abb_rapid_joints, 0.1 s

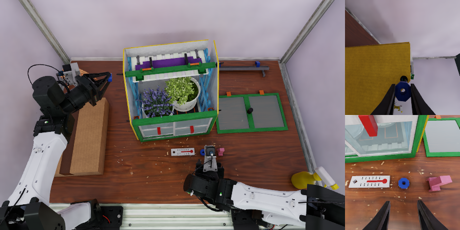R joints 71 77 29 -22 45 62, 188 -118 52, 75 1 -67, 2 -100 0, 46. L joints 7 78 60 5 48 -73, 413 223 313, 73 -67 -16, 3 -20 98, 26. Camera 9 11 875, 42 0 -91, -2 -100 -1
T_ROB_R: MoveAbsJ [70.6,76.5,29.0,-21.6,44.6,62.0], vmax, fine, tool0;
T_ROB_R: g_MoveTo 45.6;
T_ROB_L: MoveAbsJ [6.8,77.8,60.1,5.1,47.8,-72.6], vmax, fine, tool0;
T_ROB_L: g_MoveTo 25.9;

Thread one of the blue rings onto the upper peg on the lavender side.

T_ROB_R: g_MoveTo 46.4;
T_ROB_L: MoveAbsJ [5.8,79.5,62.2,5.6,46.5,-72.9], vmax, fine, tool0;
T_ROB_L: g_MoveTo 0.1;
